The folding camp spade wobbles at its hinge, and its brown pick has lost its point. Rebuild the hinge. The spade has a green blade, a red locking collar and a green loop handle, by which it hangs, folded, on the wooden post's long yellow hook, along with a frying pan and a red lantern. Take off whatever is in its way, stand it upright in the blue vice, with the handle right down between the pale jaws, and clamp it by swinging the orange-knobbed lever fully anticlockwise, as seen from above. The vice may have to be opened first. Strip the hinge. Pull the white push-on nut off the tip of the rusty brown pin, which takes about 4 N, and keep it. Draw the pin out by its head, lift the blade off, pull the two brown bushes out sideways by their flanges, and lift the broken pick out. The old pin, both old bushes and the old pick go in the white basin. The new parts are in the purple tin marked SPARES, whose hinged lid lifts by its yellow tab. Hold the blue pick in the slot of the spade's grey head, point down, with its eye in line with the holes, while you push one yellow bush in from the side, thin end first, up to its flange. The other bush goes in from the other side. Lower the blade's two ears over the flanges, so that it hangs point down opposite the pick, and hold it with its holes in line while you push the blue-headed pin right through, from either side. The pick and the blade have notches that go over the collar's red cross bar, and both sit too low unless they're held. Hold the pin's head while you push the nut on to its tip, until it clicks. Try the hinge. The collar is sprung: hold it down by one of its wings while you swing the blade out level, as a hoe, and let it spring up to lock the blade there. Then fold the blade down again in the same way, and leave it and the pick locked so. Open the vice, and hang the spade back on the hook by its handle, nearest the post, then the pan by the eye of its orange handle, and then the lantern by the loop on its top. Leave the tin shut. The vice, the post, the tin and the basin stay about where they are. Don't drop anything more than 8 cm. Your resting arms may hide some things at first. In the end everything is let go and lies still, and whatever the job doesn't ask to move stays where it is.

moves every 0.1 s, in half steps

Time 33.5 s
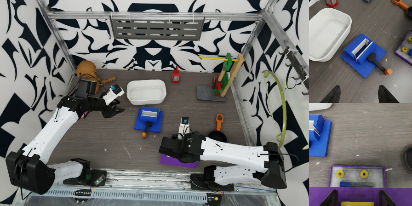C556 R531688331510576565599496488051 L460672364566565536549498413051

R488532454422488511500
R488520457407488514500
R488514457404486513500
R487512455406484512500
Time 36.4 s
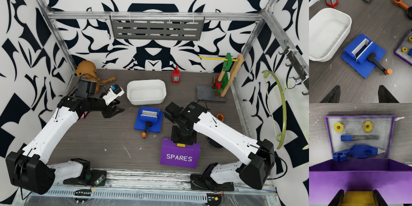C556 R529687322501600503599499486036 L460672364566565536549498413051

R506486465560522492490
R506486465561524493490
R508490464561522496490
R509492465562522498490
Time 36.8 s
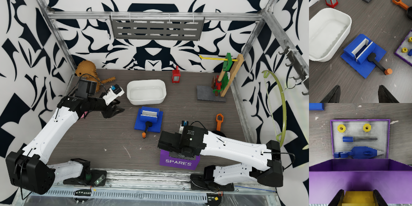C556 R527685312504595530599500485036 L460672364566565536549498413051

R504500459555510496490
R498506453550498493490
R501506475537500493490
R507504496524504497490
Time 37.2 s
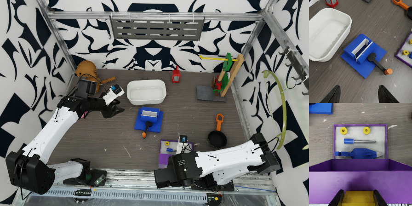C556 R525686304505587548599501489036 L460672364566565536549498413051

R512502511511506498490
R512502513510504496490
R513502515510506496490
R512502513510504496490
R512502513509504498490
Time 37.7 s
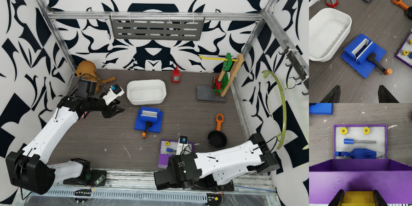C556 R525686303505587549599501488036 L460672364566565536549498413051

R512502513509504498490
R512502513509504498490
R512502513509504498490
R512502513509504498490
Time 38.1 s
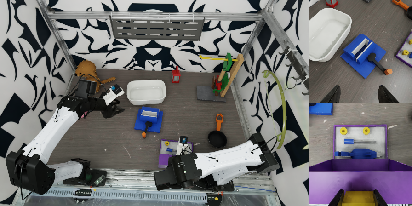C556 R525686303505587550599501488036 L460672364566565536549498413051

R511502512509504498490
R511502512509504498490
R511502512509502498490
R511502512509502498490
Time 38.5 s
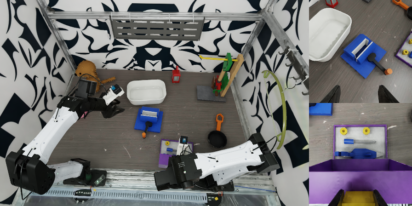C556 R525686303505586550599501488036 L460672364566565536549498413051

R511502512507502496490
R511502512507502496490
R511502512507502496490
R511502512507502496490
R511502512507502496518
R511502512507502496518
R509502510506502497517
R500496503
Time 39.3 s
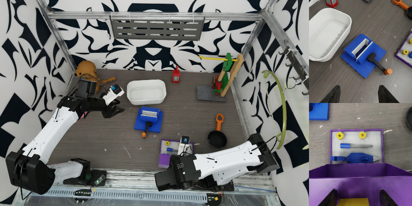C556 R527687305508584554599499486053 L460672364566565536549498413051

R494496500
R494496497
R491484514494490500500
R488472532492480494500
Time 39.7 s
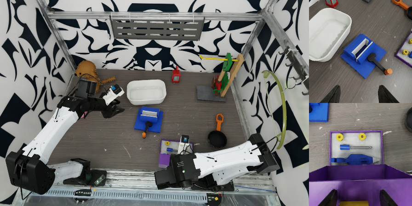C556 R528686307509584553599498486053 L460672364566565536549498413051

R488462570486476496500
R486460596482472500500
R511458614491474502500
R526458616501470504500
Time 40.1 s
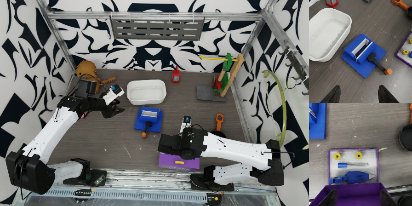C556 R532680324512586549599495485053 L460672364566565536549498413051

R538456614510468505500
R541456617514468506500
R540458622518468505494
R537458628521466505494
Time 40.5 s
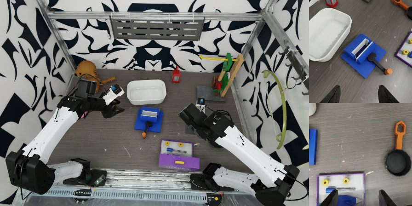C556 R547674343513583554599496484049 L460672364566565536549498413051

R538456632525468507495
R538450638529468509500
R538444644531470507500
R539438651534470507500
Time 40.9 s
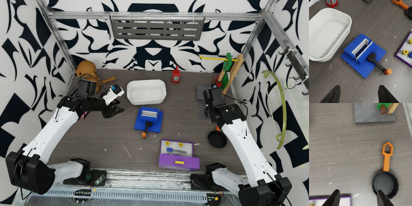C556 R562672360513581557599496483046 L460672364566565536549498413051

R540426658538472506495
R545420658541474506495
R548418658542474505500
R553418657544476504500
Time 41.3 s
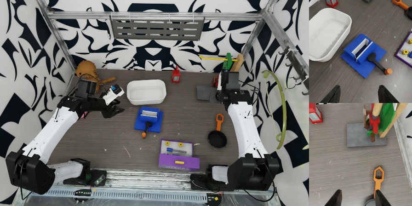C556 R576667379512576563599498484042 L460672364566565536549498413051

R556418654542478502500
R558418655542478502500
R563420653541482501494
R567422649540486499494
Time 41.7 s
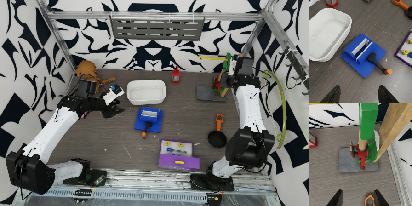C556 R591662399512570570599500484037 L460672364566565536549498413051

R538434608534486499500
R508444568528484499500
R485452537524484500500
R481452533523484498500
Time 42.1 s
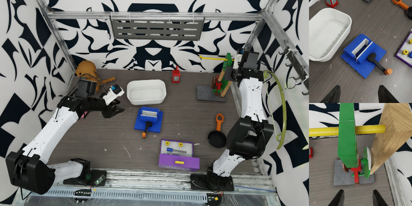C556 R596660406512568573599500484036 L460672364566565536549498413051

R483452532523486498500
R483452532523486498500
R486456529521488500500
R489466523516492499500
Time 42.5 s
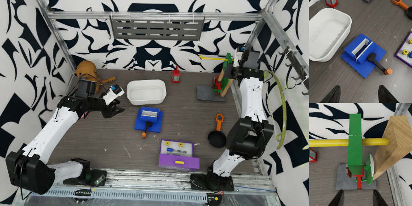C556 R594656409508563577599501489036 L460672364566565536549498413051

R492478515511494501500
R497490508506498500500
hold
R500504500
